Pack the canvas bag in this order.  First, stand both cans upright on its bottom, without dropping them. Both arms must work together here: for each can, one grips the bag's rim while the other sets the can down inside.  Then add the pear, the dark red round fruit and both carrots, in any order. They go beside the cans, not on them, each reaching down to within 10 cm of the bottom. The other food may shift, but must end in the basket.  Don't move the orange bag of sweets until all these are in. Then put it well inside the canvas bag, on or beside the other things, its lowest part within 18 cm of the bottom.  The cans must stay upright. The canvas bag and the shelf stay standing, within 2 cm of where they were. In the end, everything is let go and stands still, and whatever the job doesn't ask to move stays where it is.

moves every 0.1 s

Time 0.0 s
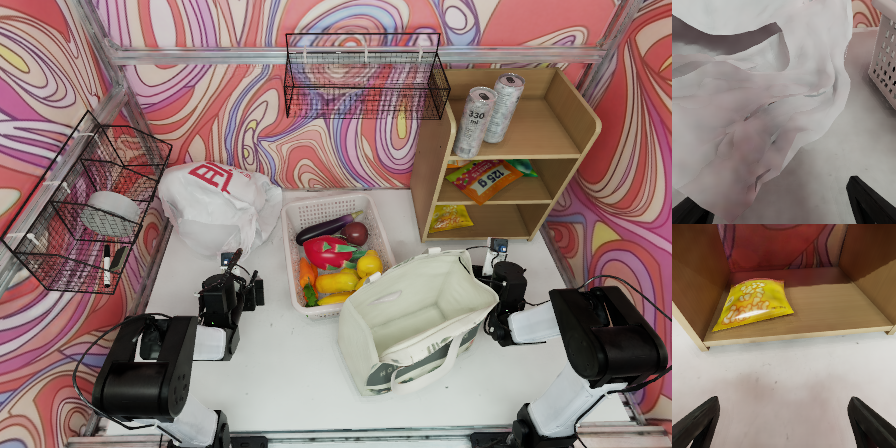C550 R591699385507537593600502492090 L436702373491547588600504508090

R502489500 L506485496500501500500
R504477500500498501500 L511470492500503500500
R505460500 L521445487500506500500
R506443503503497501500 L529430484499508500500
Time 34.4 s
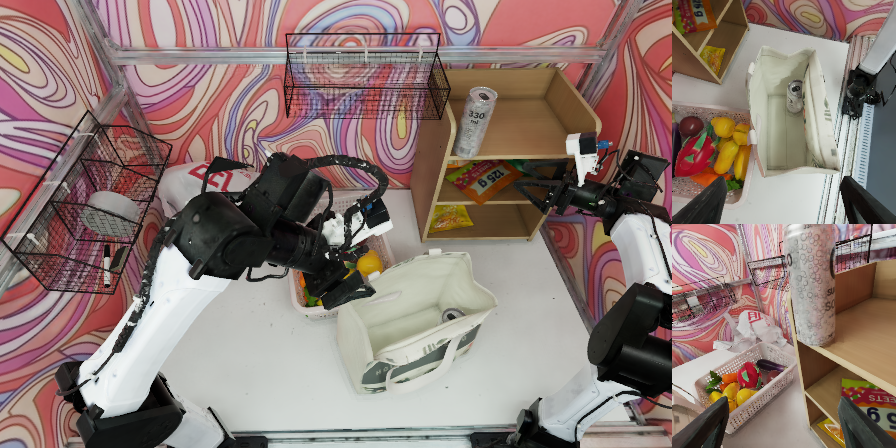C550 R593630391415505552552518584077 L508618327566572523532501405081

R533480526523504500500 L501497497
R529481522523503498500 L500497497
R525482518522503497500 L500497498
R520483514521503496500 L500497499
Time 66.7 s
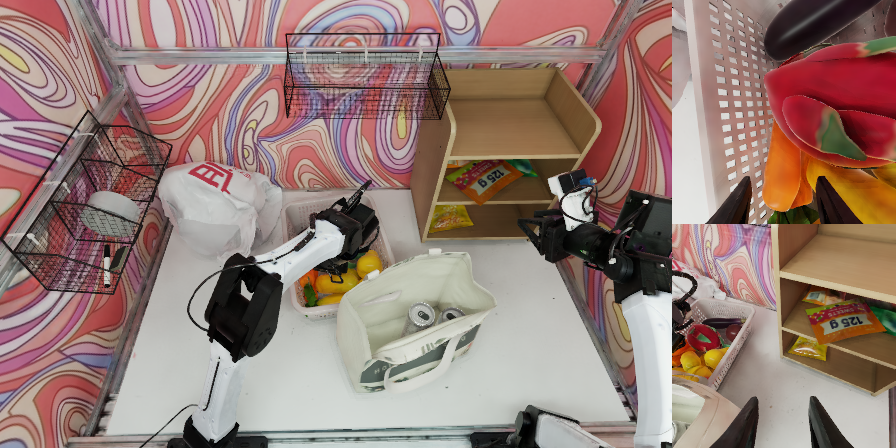C550 R589633364459543581590501544033 L484691379461584537592540507045

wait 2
L497508496499503501500
L494516492498506502500
L491521490498506503500
L491517491499505502500
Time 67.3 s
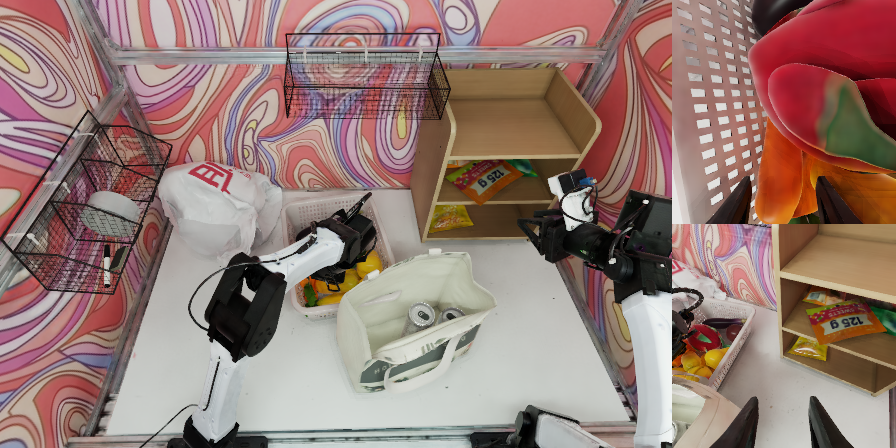C550 R589633364459543581590501545033 L482699376459584534590544502045

L494507496502504499500
L494503498504503498500
L493504497504502498500
L492506496503501498500
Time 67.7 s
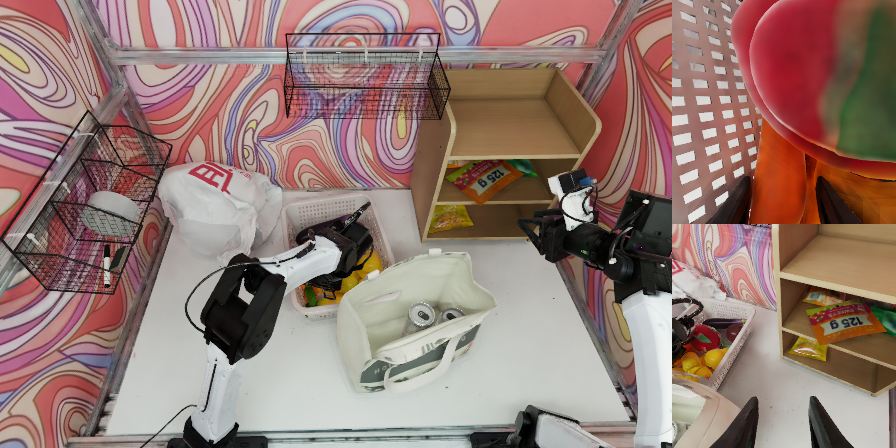C550 R589633364459543581590501545033 L480702375459583537590544500045

L494503497502501498500
L494501497
L495500496
L494500495
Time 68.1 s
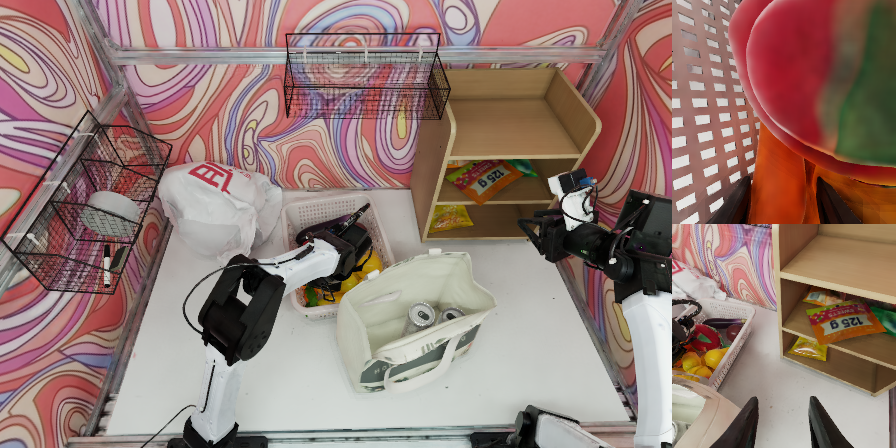C550 R589633364459543581590501545033 L480703375460583539590543501044

L494500495
L494500495
L496500495498500499474
L497500495498500499474
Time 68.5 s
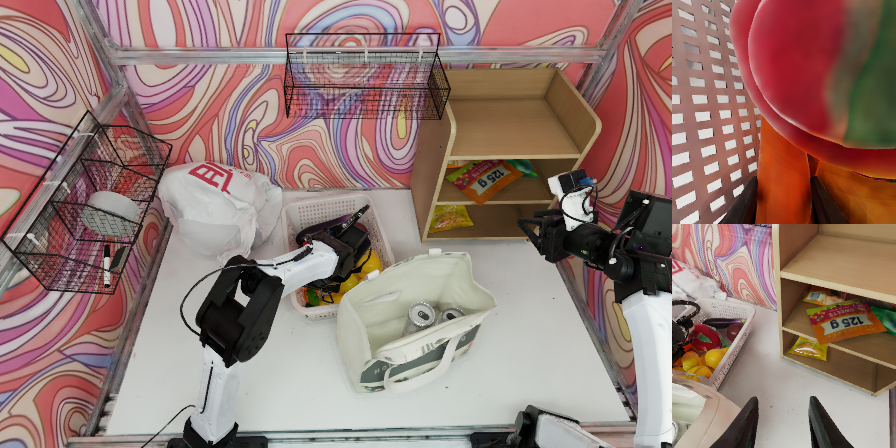C550 R589633364459543580590501545033 L480703374460583539590543500031

L498499497499500499485
L499499498499500499491
L500499499499500499491
L500499499499500499491
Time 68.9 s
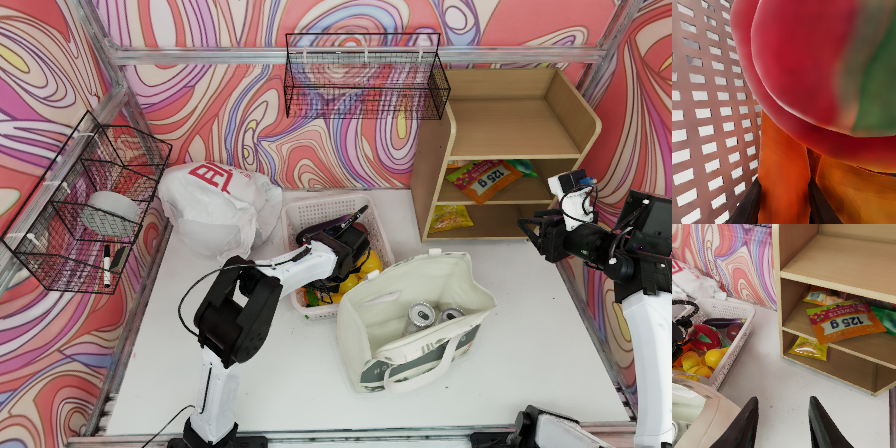C550 R589633364459543580590501545033 L480703374461583539591542500028

hold
hold
hold
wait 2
L501491499496498500490
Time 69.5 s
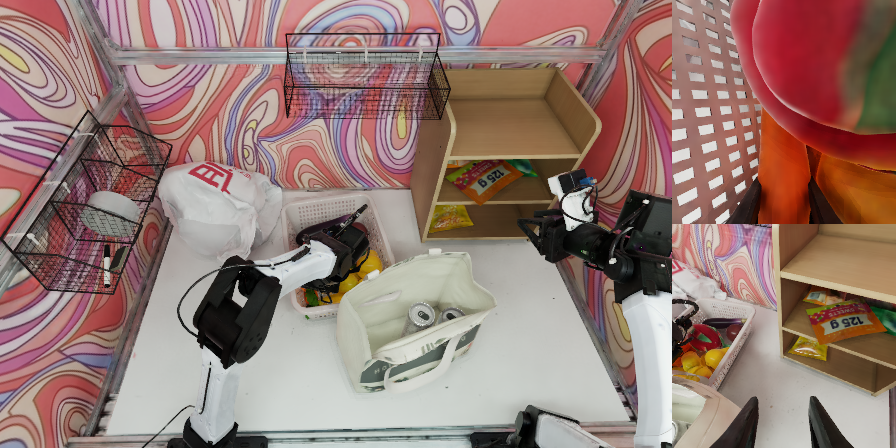C550 R589633364459543580590501545033 L480703373462584538591542500028

L503482498493497500490
L504474498490496500490
L504475499489495500490
L502480496488495501490
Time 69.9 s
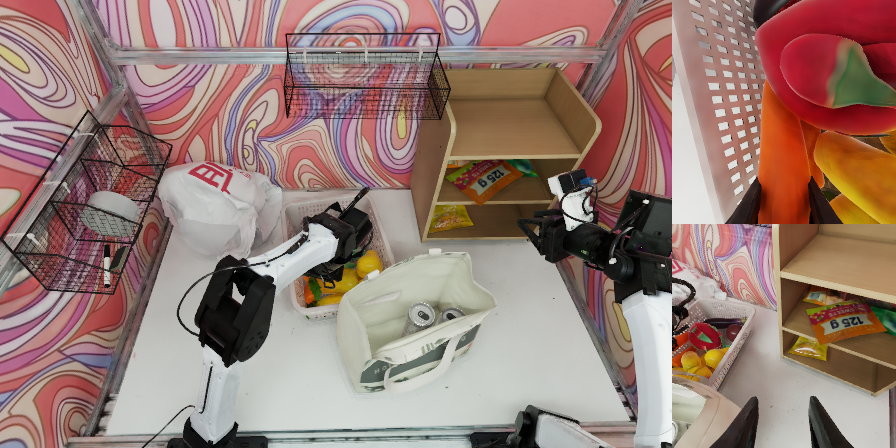C550 R589633364459543580590501545033 L482692374464588532592539498028

L501483493488496501490
L504472490492501499490
L507461490497506497490
L512445489501512492490
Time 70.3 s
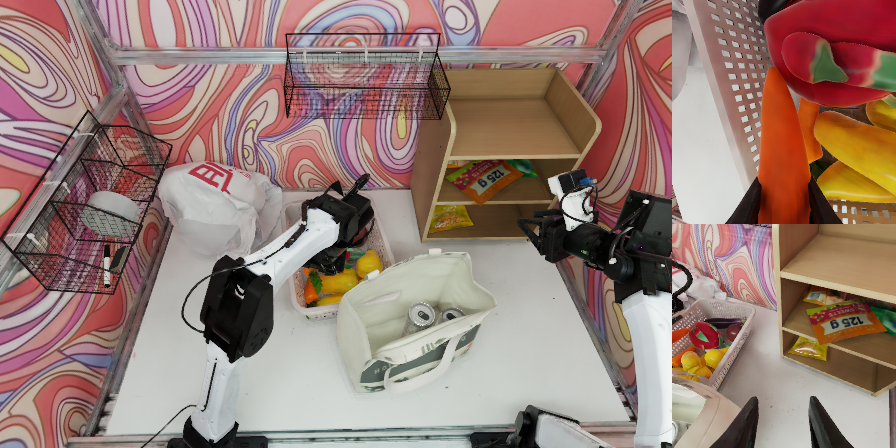C550 R589633364459543580590501545033 L483683372466591524593536494028

L517427488506518488490
L523415486510523483490
L529414482512528481490
L533427478511531481490
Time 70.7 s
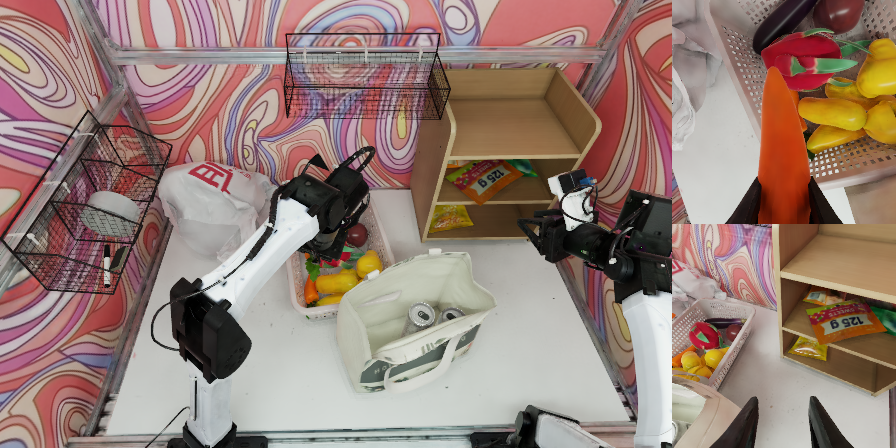C550 R589633364459543580590501545033 L487658366488592537595522476028

L536438477510532482490
L541447474509533482490
L545449472510534481490
L550452463508536482490
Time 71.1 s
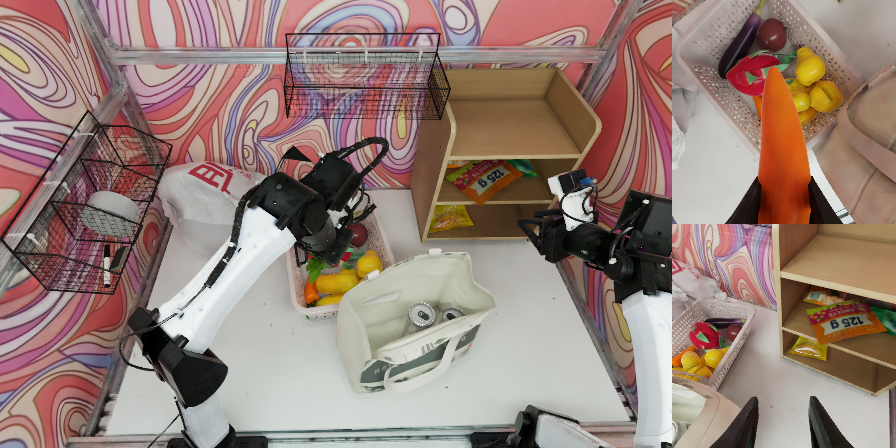C550 R589633364459543580590501545033 L495643355515590540585509449028

L554453456508537482490
L558465448504536486490
L557479441500535491490
L549492448498529496490
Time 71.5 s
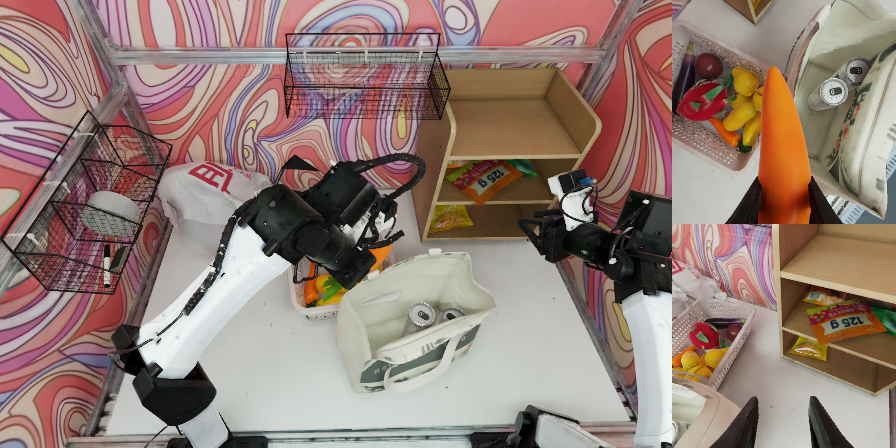C550 R589633364459543580590501545033 L510635337537588531562501421028

L540502458498523499490
L527503479499513500490
L520502495501507499490
L516500505502503498490
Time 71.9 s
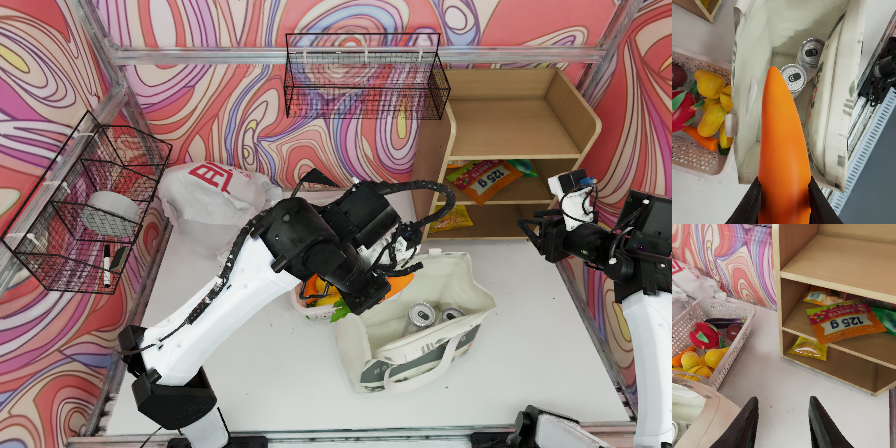C550 R589633364459543580590501545033 L514636327539589522550499413028

L516498508503502497490
L516498508503501496490
L517497508503501496490
L516497507502501496490
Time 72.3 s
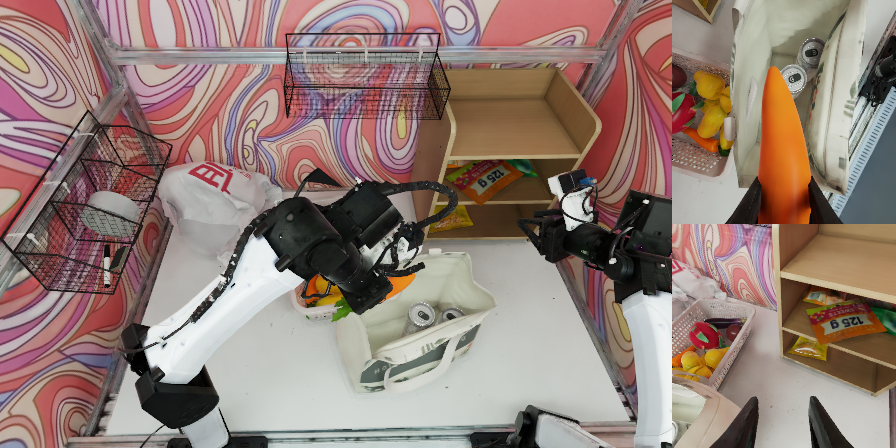C550 R589633364459543580590501545033 L516637328539589522549499413028

L513496506502501496490
L509496503502501497490
L504497501
L502497500
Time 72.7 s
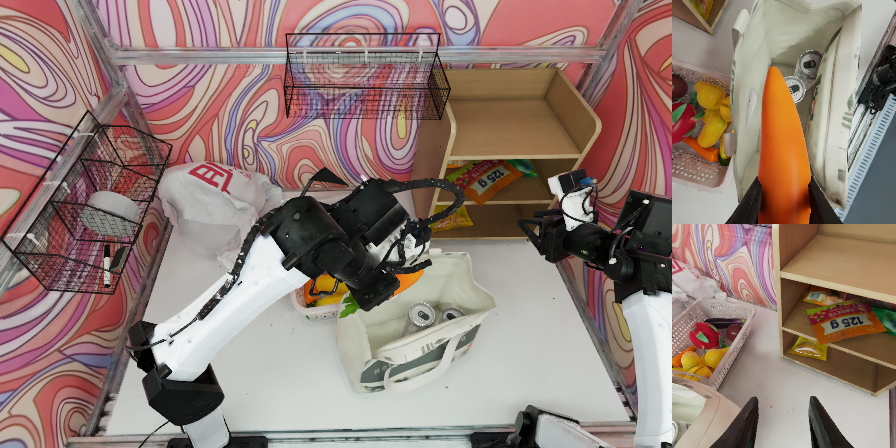C550 R589633364459543580590501545033 L518636329542588523548500412028

hold
hold
hold
L499502500
L499502500
L499502500
L499502500
L499502500
L499502500
L499502500
L499502500
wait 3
L504513495497504504490
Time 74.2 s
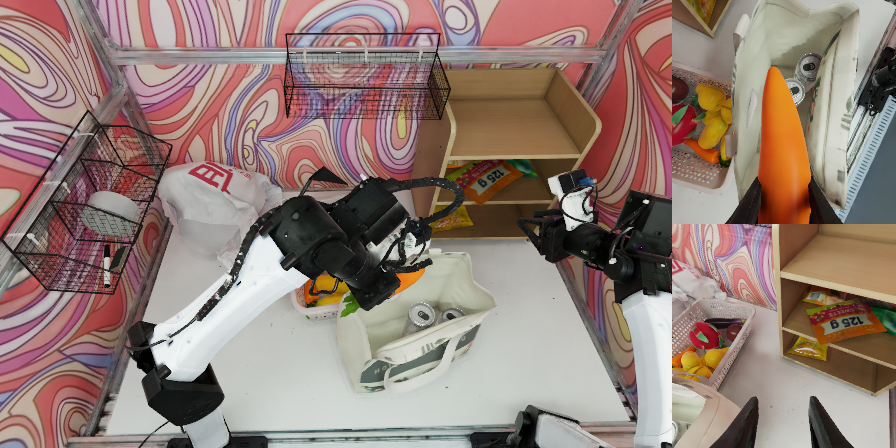C550 R589633364459543580590501545033 L519635329542588523548500412028

L508524490494509507490
L515542482490517512490
L520557475487523516490
L518563475486525517490
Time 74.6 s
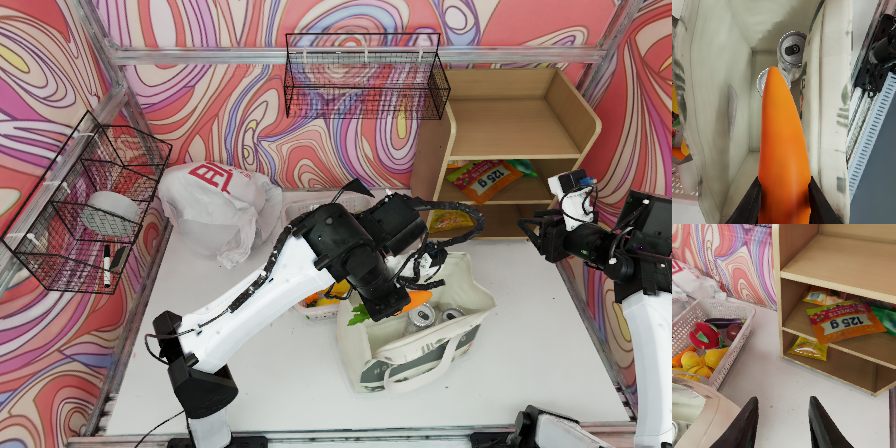C550 R589633364459543580590501545034 L524648326535593510535497406028

L515562477487525515490
L508553484490521511490
L505544491493517508490
L503535496496513505490
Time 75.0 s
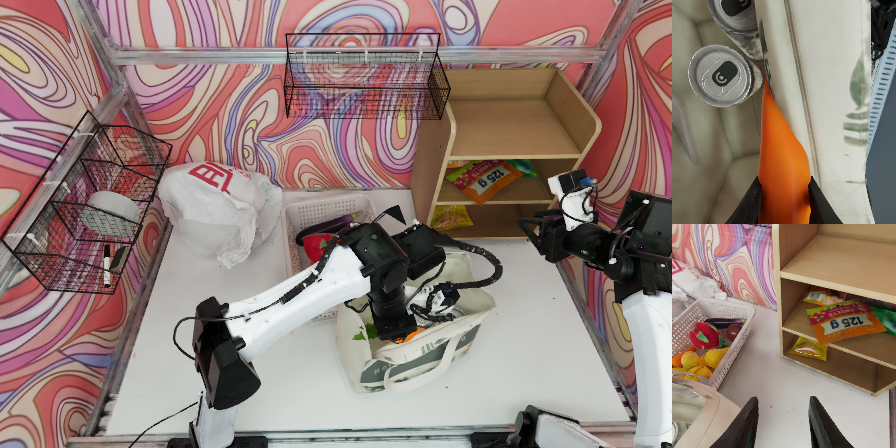C550 R589633364459543580590501545034 L527665322522597495517491402028

L503531500497511503490
L501528501498508503490
L500526502498507502490
L499526503498506502490
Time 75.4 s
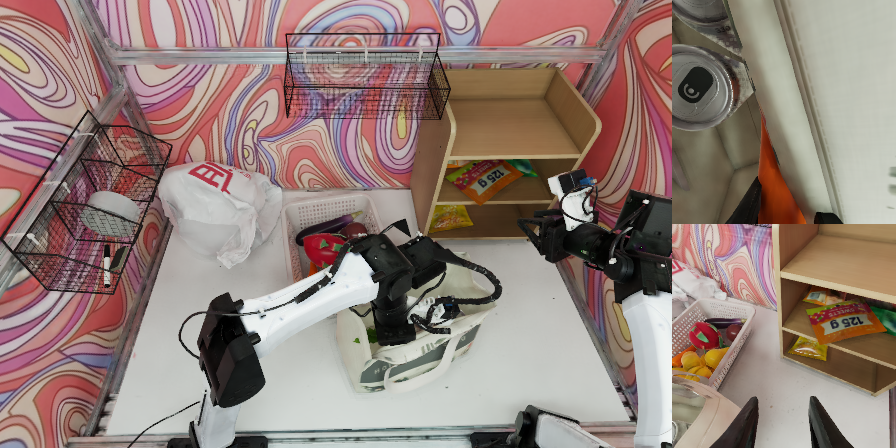C550 R589633364459543580590501545034 L527674322519598492508491401028

L498526503498505503490
L497526503499505503490
L496527504499504503490
L495527503500504503490
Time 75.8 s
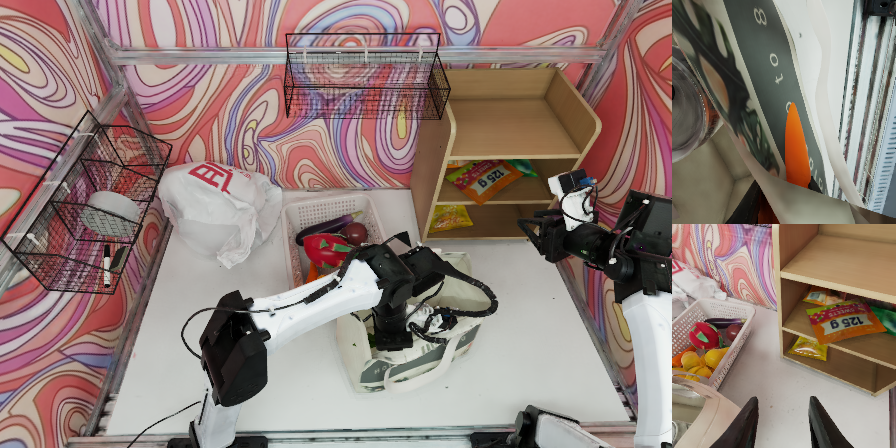C550 R589633364459543580590501545034 L527681323516598491502490400028

L495526504500503503490
L495526504501503504490
L495525504501503504490
L495519503501502504490
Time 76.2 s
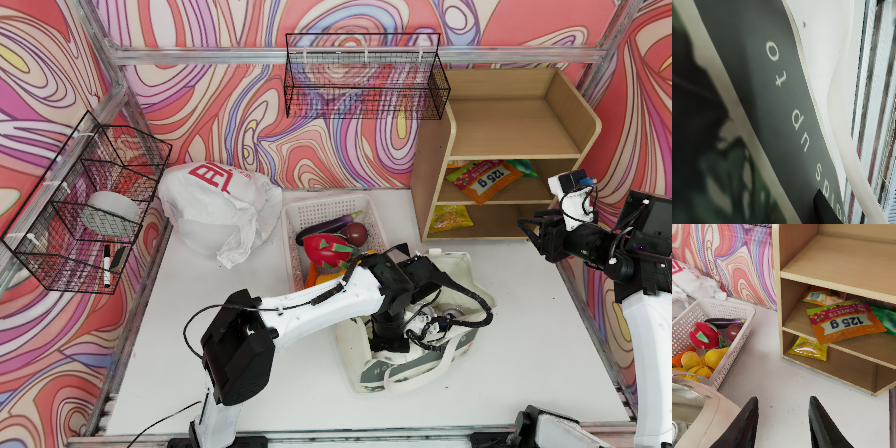C550 R589633364459543580590501545034 L527688323515599491499491400028

L495512502501501503490
L495506501
L494504501
L494503500499499503490
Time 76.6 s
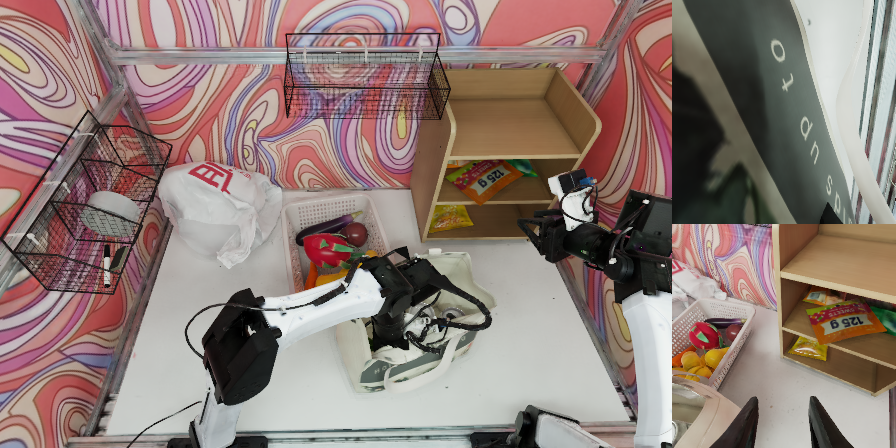C550 R589633364459543580590501545034 L527690324515599493498493400028

L493503500499499503490
L494503499499499503490
L494502498498500503490
L495502498
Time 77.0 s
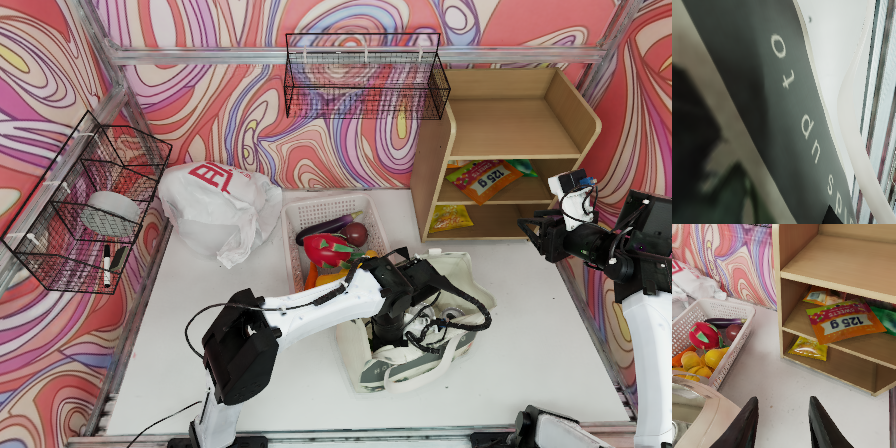C550 R589633364459543580589501545034 L527690324514599493498493400028

L496501499
L498501500
hold
hold
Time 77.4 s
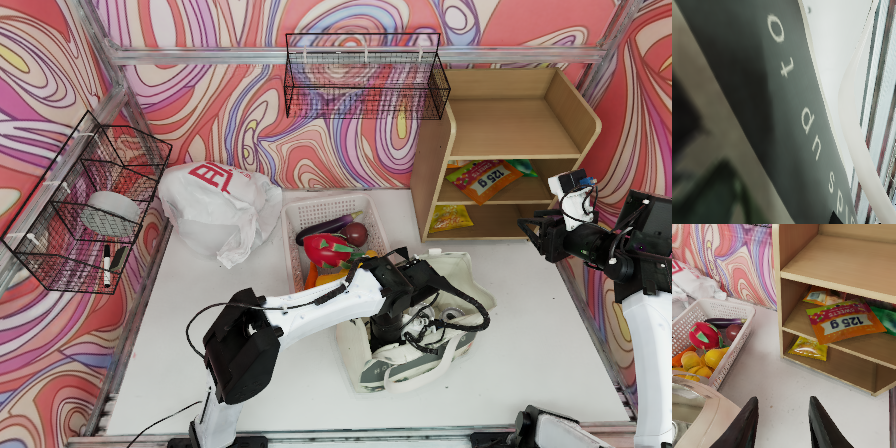C550 R589633364459543580589501545034 L526690324512599492499492400028

L502499500
L502498500
L502498500
L502498500
L502498500
L502498500
L502498500
L502498500
L502498500
L502499500
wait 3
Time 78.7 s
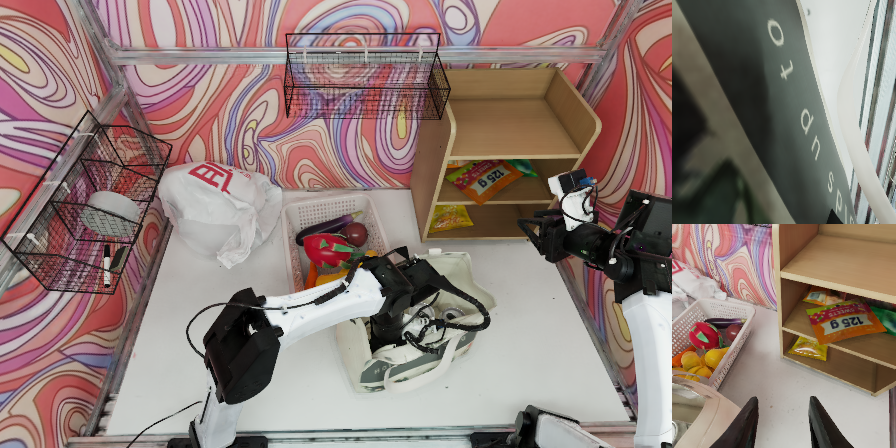C550 R589633364459543580589501545034 L526690324512599491498492400028

L500500500501500500514
L500500500501500500514
L500500500500500500510
hold
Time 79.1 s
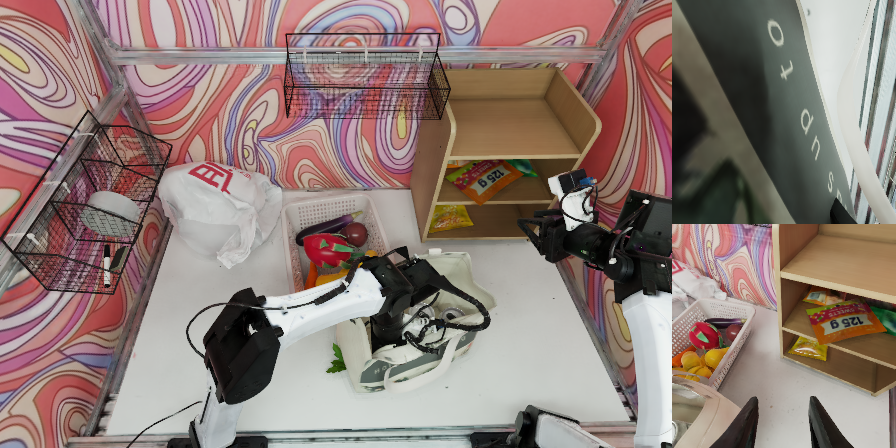C550 R589633364459543580589501545034 L526690324512599491498492400040

hold
hold
hold
hold
L499491501
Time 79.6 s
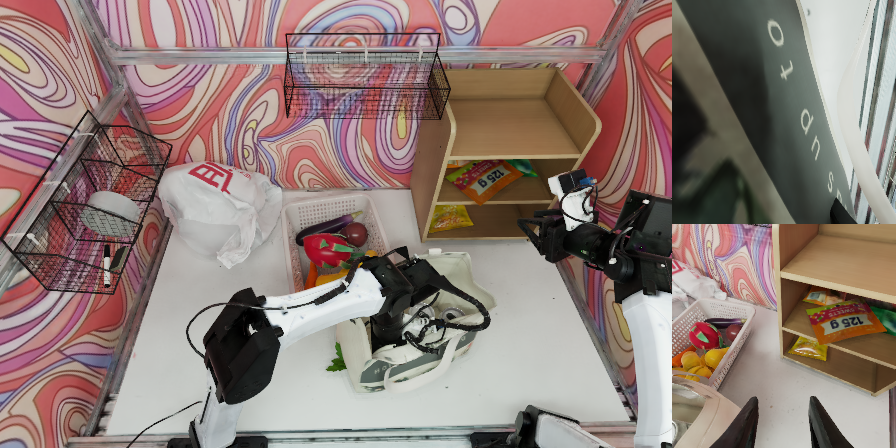C550 R589633364459543580589501545034 L526690324512599491498492400040

L499482501
L499473500501498499500
L498470499501497500500
L497468496501494500500
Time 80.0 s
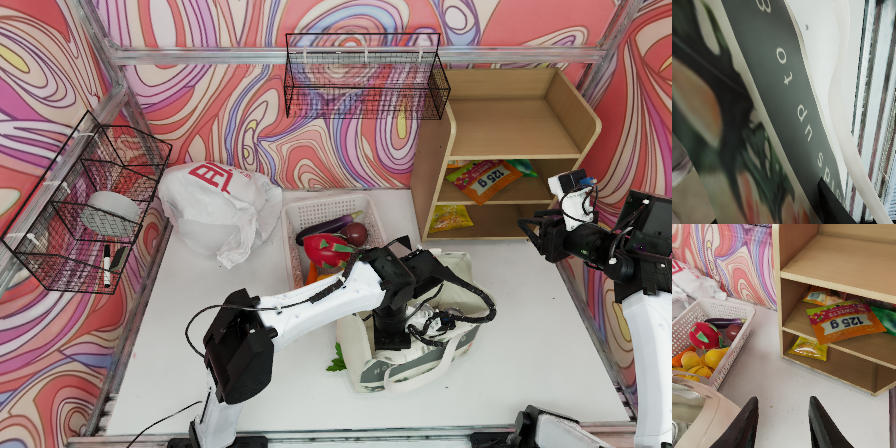C550 R589633364459543580589501545034 L527683324514599493499493400040

L498463495502491499500
L498457496504487498500
L498452495505486497500
L495441498507481493500
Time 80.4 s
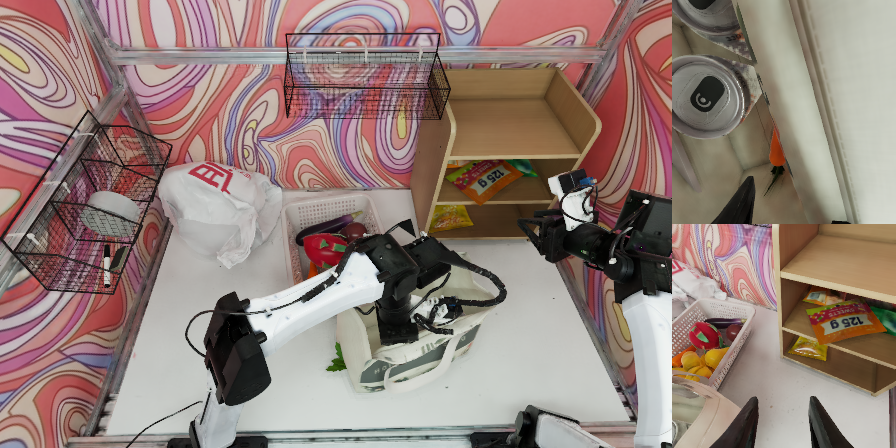C550 R589633364459543580589501545034 L529672324518598497509495400040

L491432503508477490500
L481427512509472486500
L475426519509469483500
L464438529509467482500
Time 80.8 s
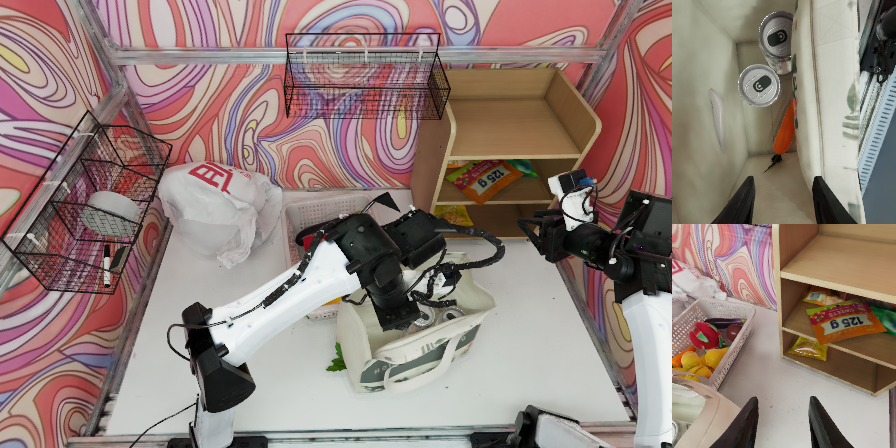C550 R589633364459543580589501545034 L526652327530595510531500405040

L457448540509465481500
L449470551510467481500
L447487558510470482500
L452510561510476485500
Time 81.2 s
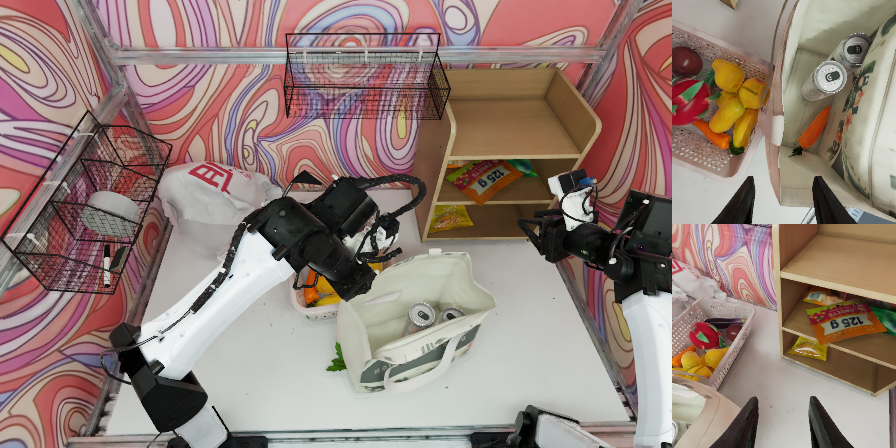C550 R589633364459543580589501545034 L506645340536589527561499421040

L461520563511481487500
L472534559510485490500
L477541556510487492500
L481546552510485496500
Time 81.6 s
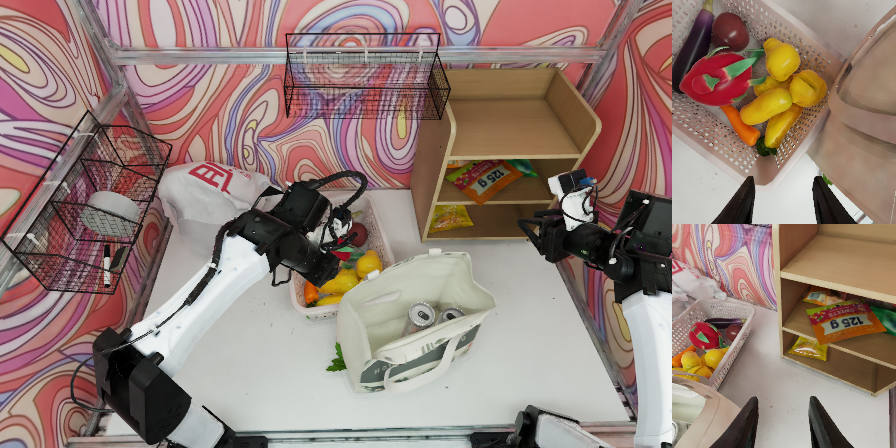C550 R589633364459543580589501545034 L492662355532588534576497435040

L482549549509481499500
L487545543508475503500
L490546538505469506500
L492542530502464508500
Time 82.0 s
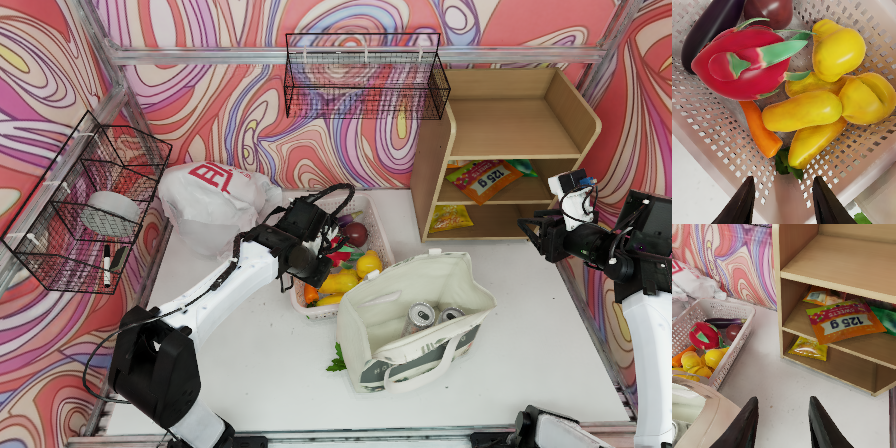C550 R589633364459543580589501545034 L487679365518590539588502453040

L493536522501462510500
L495529513501461510500
L495521511501460511500
L492514508502461511500
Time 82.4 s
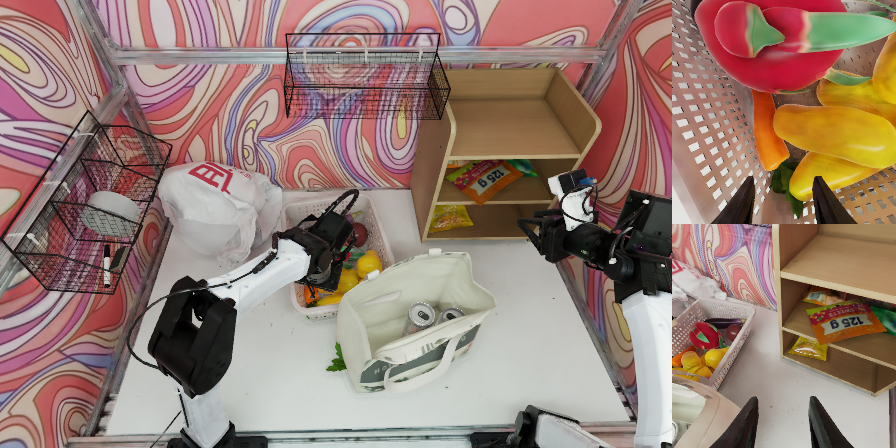C550 R589633364459543580589501545034 L488691367495593537598512484040

L490512505501463511500
L487511500500467511500
L487510497500472510500
L488504496501480508500
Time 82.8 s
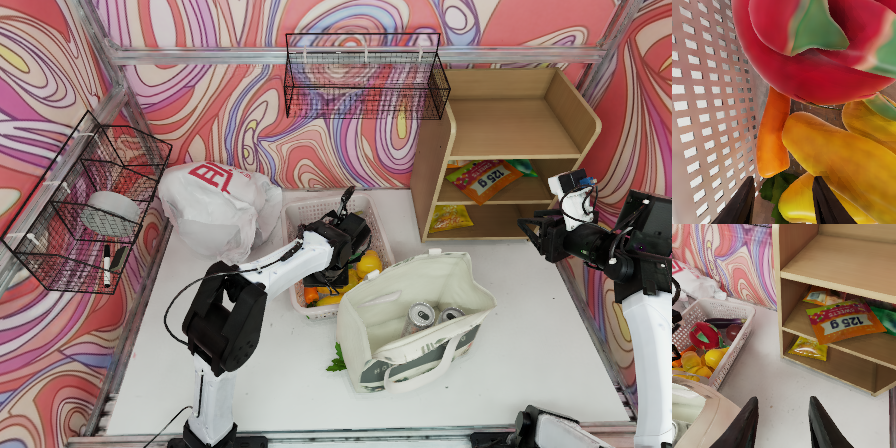C550 R589633364459543580589501545034 L487696369478593530598519511040

L490500496502488506500
L492497498502493505500
L494496499503496504500
L495497500503497504500
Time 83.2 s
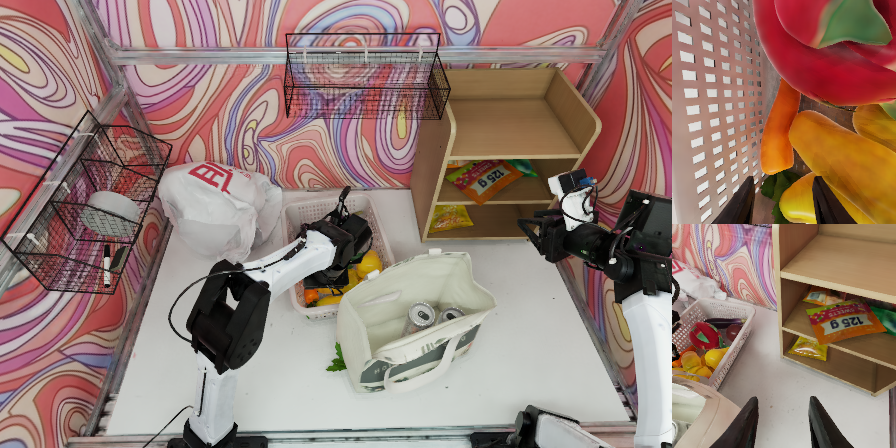C550 R589633364459543580589501545034 L486696368475593529596520518040

L495498500502498504500
L496498500502498504500
L497499500
hold
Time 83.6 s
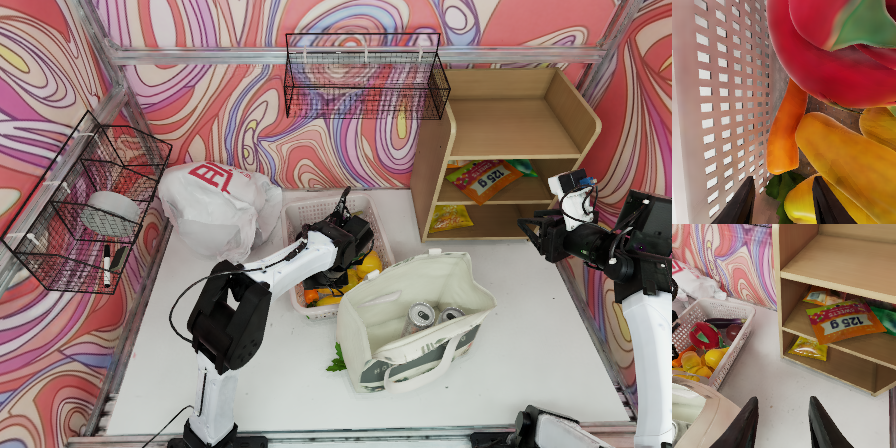C550 R589633364459543580589501545034 L485695368472591530595523520040

hold
hold
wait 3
L498509500500501499500
L495517501
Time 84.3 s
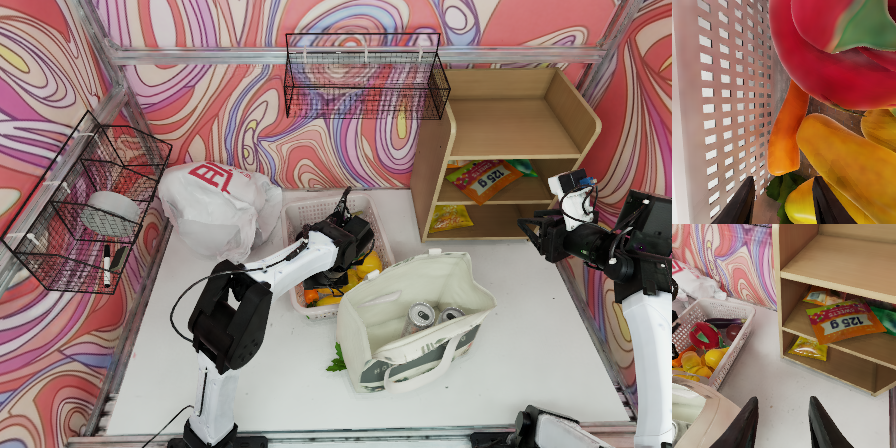C550 R589633364459543580589501545034 L485696368471591530595524520040

L493523500500501498500
L492525500
L494522501
L495519503501501498500
